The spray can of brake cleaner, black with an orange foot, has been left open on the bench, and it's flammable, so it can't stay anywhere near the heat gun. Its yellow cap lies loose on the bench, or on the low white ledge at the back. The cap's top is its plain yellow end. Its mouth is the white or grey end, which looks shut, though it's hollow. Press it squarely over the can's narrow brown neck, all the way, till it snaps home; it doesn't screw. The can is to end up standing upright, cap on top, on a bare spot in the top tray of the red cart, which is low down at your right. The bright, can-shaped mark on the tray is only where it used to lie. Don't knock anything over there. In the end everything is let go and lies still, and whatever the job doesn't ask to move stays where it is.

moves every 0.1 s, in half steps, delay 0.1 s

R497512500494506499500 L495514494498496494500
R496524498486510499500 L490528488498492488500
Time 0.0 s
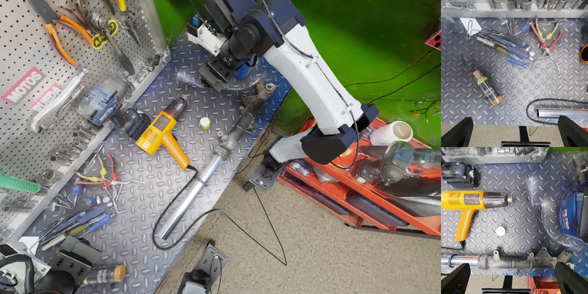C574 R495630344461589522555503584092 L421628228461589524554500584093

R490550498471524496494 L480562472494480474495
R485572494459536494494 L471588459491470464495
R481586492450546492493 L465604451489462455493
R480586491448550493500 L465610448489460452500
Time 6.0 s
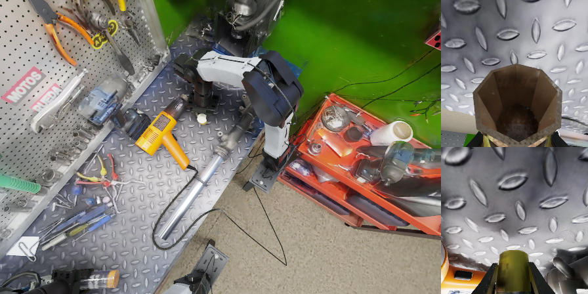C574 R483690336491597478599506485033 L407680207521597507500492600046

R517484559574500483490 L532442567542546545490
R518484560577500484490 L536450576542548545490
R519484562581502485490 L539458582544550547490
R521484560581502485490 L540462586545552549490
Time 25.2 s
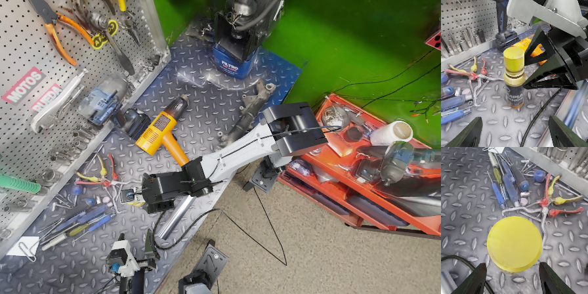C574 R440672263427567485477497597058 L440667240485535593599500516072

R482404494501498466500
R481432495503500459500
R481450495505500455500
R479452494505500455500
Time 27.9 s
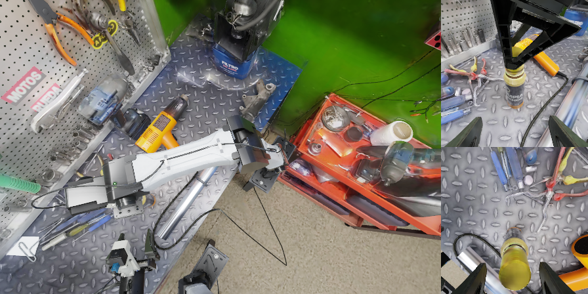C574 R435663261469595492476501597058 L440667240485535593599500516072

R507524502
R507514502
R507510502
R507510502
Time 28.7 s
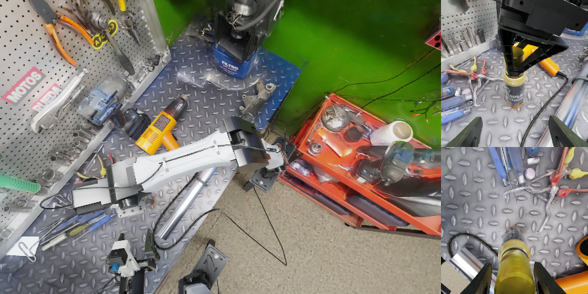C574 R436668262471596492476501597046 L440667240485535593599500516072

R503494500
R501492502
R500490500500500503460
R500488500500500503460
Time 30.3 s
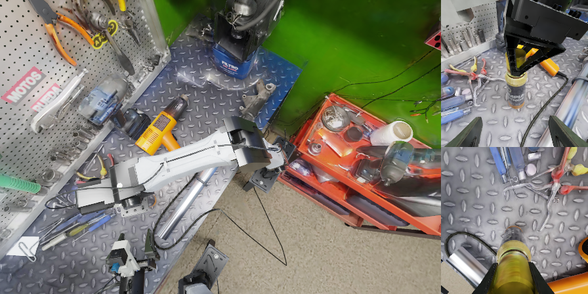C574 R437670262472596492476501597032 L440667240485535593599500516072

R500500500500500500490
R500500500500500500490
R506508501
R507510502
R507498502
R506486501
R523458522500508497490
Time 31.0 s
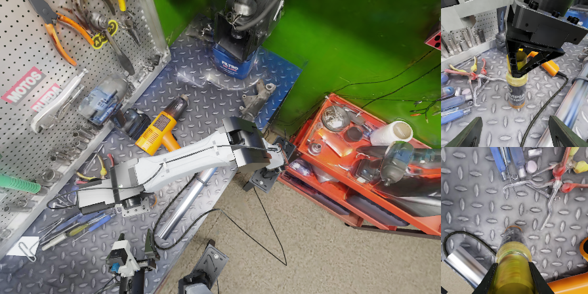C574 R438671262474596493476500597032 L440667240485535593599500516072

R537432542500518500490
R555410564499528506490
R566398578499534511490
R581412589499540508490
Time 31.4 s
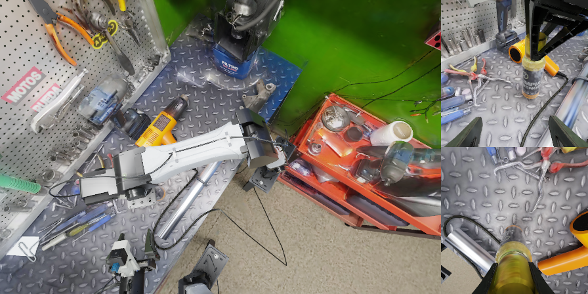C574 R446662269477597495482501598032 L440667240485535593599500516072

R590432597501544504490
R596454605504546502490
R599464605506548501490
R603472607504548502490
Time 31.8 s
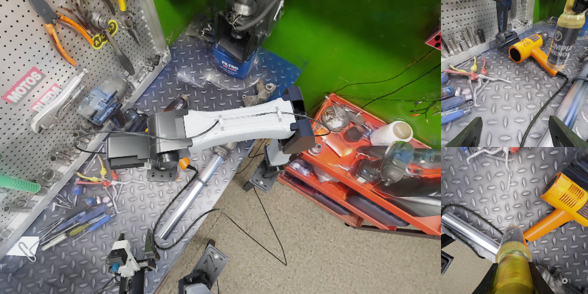C574 R460651282473596498499502600032 L440667240485535593599500516072

R604480609504546502490
R608488610506546501490
R611492608504544499490
R610494606504544499490
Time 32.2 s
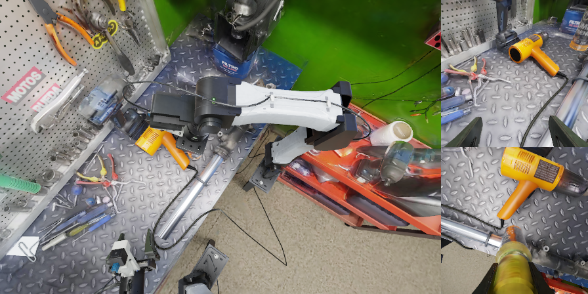C574 R481646303472596507527501596032 L440667240485535593599500516072

R609496605504540499490
R610500596503538497490
R611502588502536496490
R612506577499538496490
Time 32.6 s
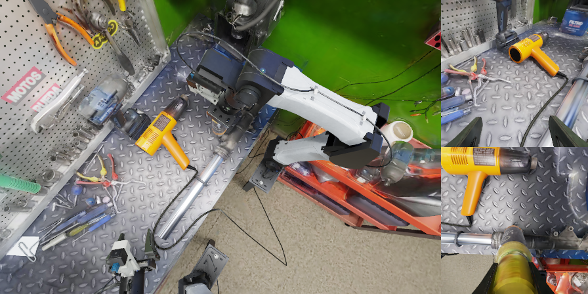C574 R501644322474595518555499584032 L440667240485535593599500516072

R610510568499538496490
R611514559497540497490
R611516554496542498490
R610518547496546498490
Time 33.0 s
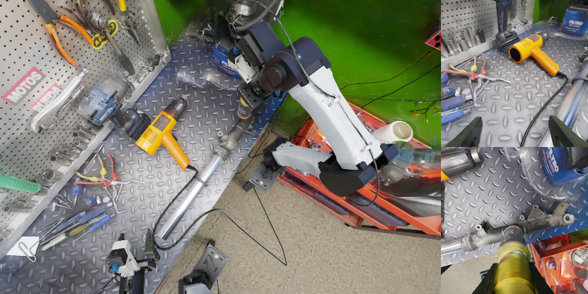C574 R522644336481594527578498562032 L440667240485535593599500516072

R610520539494548499490
R609524535496550501490
R610526537497550503490
R611532528498548504490
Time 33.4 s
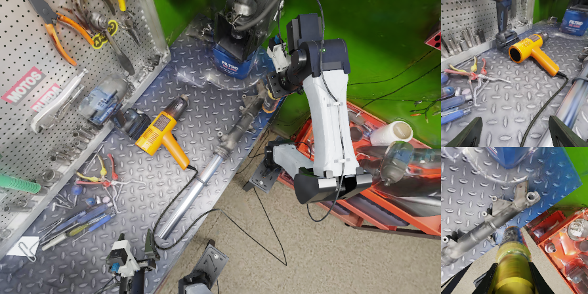C574 R541647342491595530594497535032 L440667240485535593599500516072

R613540521498546504490
R613550511495544504490
R613556503495542507490
R615564492495540507490
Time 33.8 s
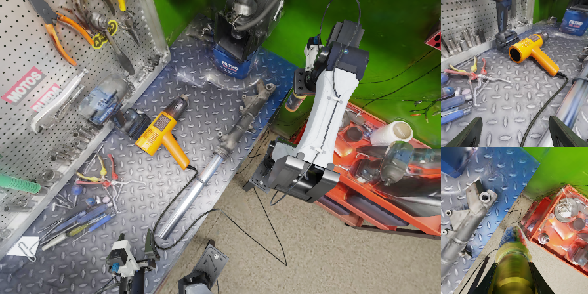C574 R565653345504594534600497497032 L440667240485535593599500516073

R617570485498538507490
R618576476498536507490
R617580472498536510490
R614584469498534510490
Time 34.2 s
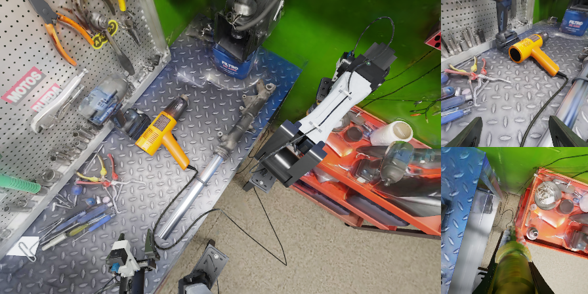C574 R588664342514594532595496469032 L440667240485535593599500516072

R613586467499532511490
R610588464500532510490
R608590461500530510490
R596596463499526511490
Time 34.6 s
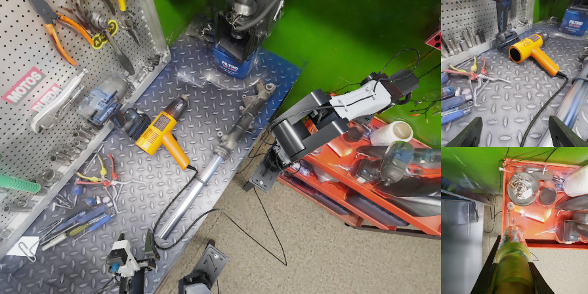C574 R608675336520594528587496450032 L440667240485535593599500516072

R589602463500524513490
R580608465500520513490
R573610466502518512490
R554612474500512510490
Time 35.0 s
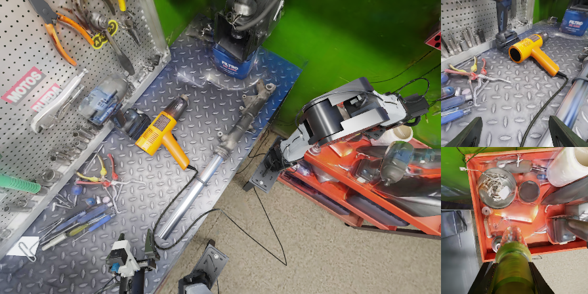C574 R626690329523594524577497437032 L440667240485535593599500516072

R542610481502508509490
R518594493502502509490
R497580497500500510490
R487552503502498509490
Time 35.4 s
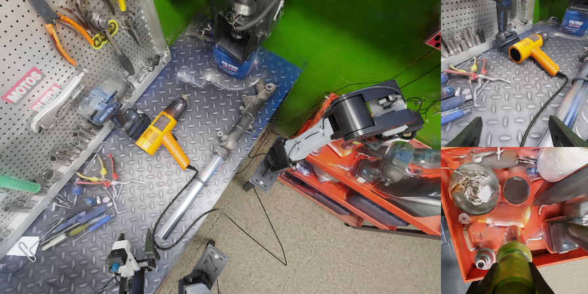C574 R636706325524595522573497432032 L440667240485535593599500516073

R490532503502500509490
R493520504504500507490
R494518505502500506490
R494520505502500506490
R493520504502500506490
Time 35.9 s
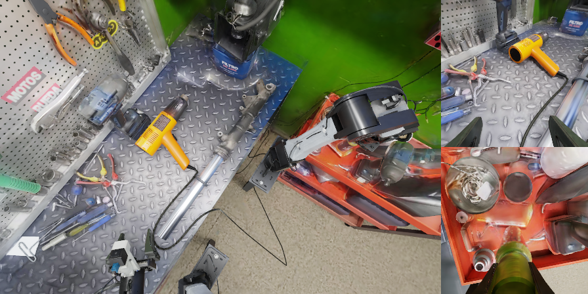C574 R635710324523595522573498432032 L440667240485535593599500516073

R493516504502500506490
R495508504
R498504504
hold
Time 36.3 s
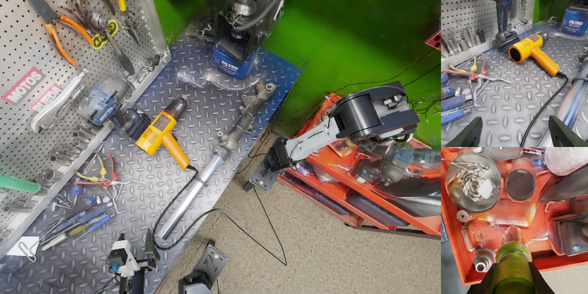C574 R634713325521595522573500432032 L440667240485535593599500516073

hold
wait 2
R500508500
R499516498501500502490
R493538498500500503490
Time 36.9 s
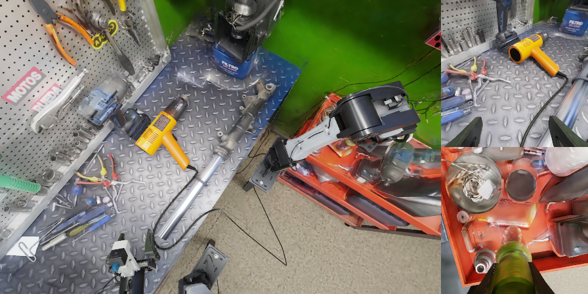C574 R634713325521595523573500432032 L440667240485535593599500516073

R486554496499500506490
R482560494499500508490
R479556494498500510490
R485544494498500507490
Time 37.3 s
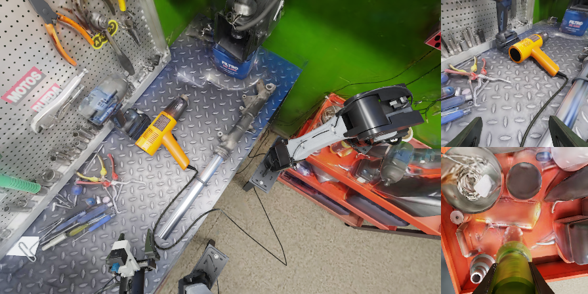C574 R633721325519595523573502432032 L440667240485535593599500516073

R491534495
R491524495
R491516495
R491510495
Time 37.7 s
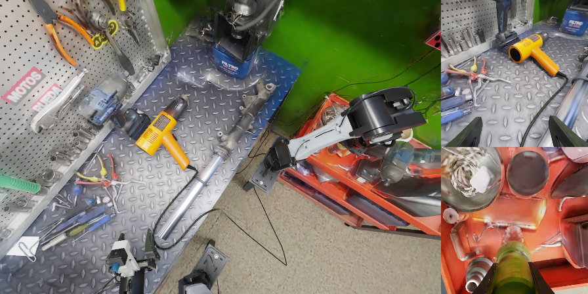C574 R632727325518596522573502432032 L440667240485535593599500516073

R493506495
R497502497
R500500497500500500490
R500500497500500500519
R499500498500500500519
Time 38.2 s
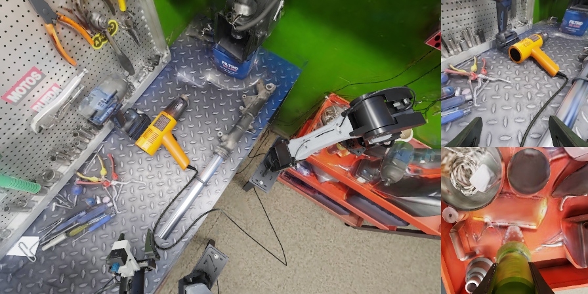C574 R632727325517596522573503432033 L440667240485535593599500516073

R500500497500500500516
hold
hold
hold
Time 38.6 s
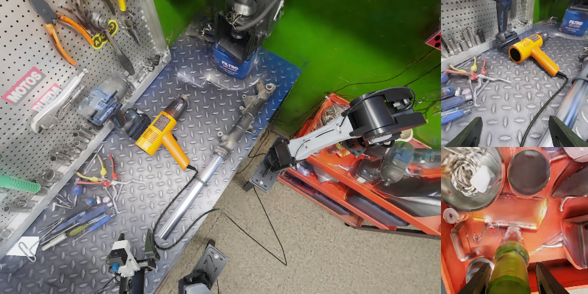C574 R632727325518596523573503432050 L440667240485535593599500516073

R499500498497500500512
R499500498497500500512
R499500498499500498506
hold
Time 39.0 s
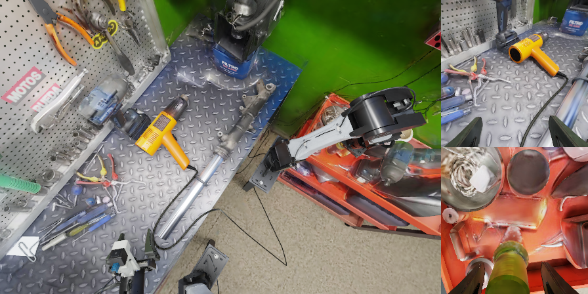C574 R632727325518596523573503432061 L440667240485535593599500516073

hold
hold
R499488498
R499476498
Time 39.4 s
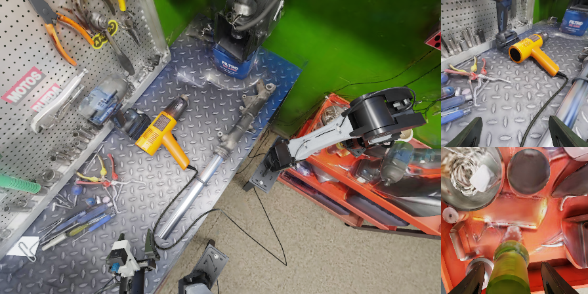C574 R632727325518596523573503432062 L440667240485535593599500516073

R502444499
R507416499
R517396502499500493500
R527390504500500490500
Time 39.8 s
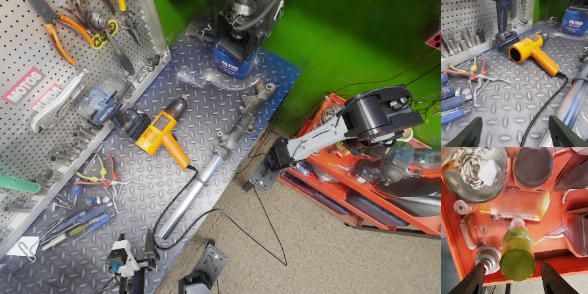C574 R628721324513597522573505432062 L440667240485535593599500516073

R533406506501500489500
R533424506503500487500
R527452504502500490500
R521468504501500492500
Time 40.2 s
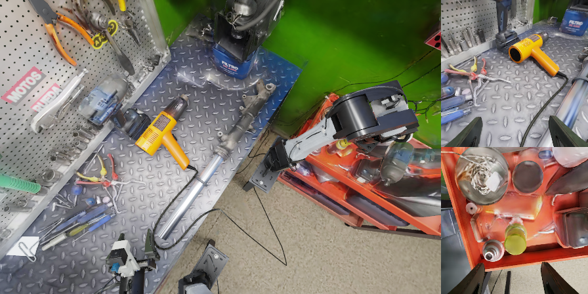C574 R630710324515596522573504432062 L440667240485535593599500516073

R520474502501500492500
R520474502501500492500
R518474503501500492500
R520474502501500492500
R518478503501500494500
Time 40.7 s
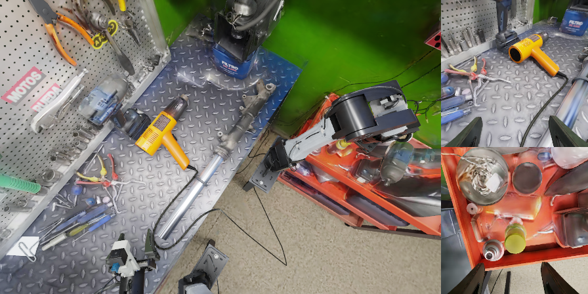C574 R631708324516596522573504432062 L440667240485535593599500516073

R511486501
R504494499
hold
hold
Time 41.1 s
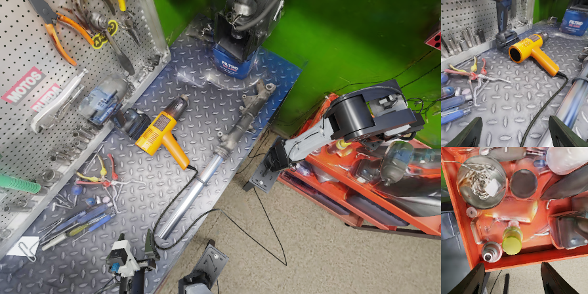C574 R632706325517596523573503432062 L440667240485535593599500516073

hold
hold
hold
hold
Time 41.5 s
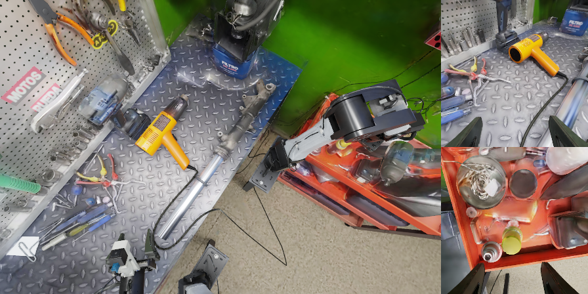C574 R632706324517596522573503432062 L440667240485535593599500516073

hold
hold
hold
hold
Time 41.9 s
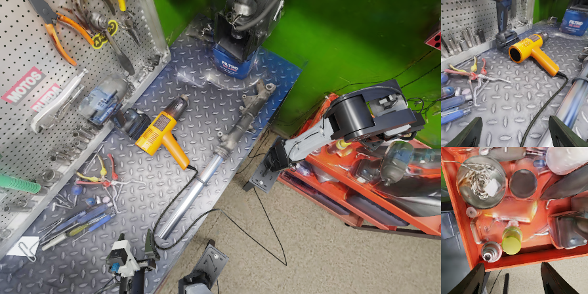C574 R633706324517596522573503432062 L440667240485535593599500516073

hold
hold
hold
hold
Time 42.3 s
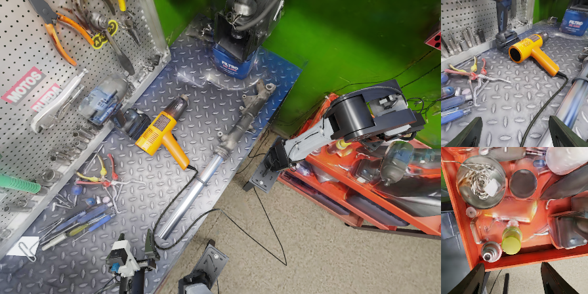C574 R633706324518596522573503432062 L440667240485535593599500516073

done
